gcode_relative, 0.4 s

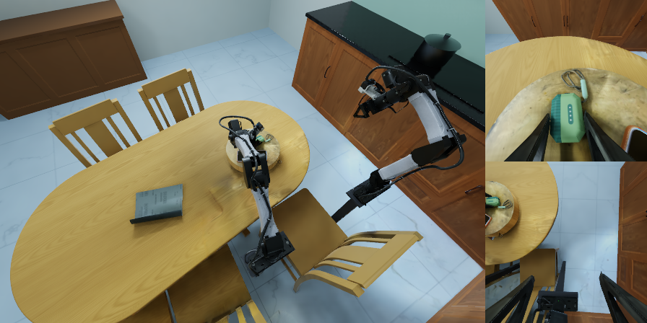R 277 -349 314, 45 3 -89, 3 -100 -1, 92. L 533 52 73, 10 -81 -58, -99 -9 -5, 47. Camera -84 501 1007, 48 -27 -84, -49 -87 0

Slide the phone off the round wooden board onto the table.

T1 G91 G1 X15.7 Y48.4 Z-16.0 A-0.1 B-1.7 C5.6 S91.8
T2 G91 G1 X0.7 Y19.8 Z40.1 A-0.1 B0.0 C2.7 S36.1
